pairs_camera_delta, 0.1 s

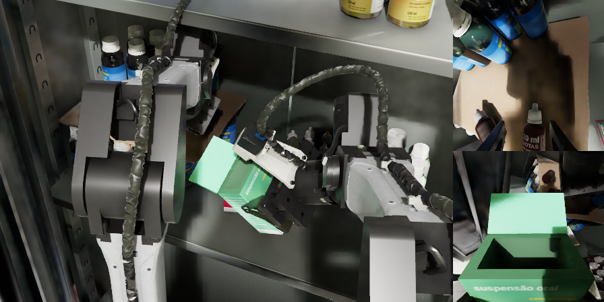R 50 50 805, -63 9 77, 43 -78 45, 76. L -77 -67 973, -13 11 99, 89 46 6, 48. Camera 709, 0 -79 -62

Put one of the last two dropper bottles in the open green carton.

R: position x=+0 y=+0 z=+0 grip=-8 | L: position x=-1 y=+5 z=+5 rotation rx=-0.7 ry=-1.4 rz=+0.2 grip=-1
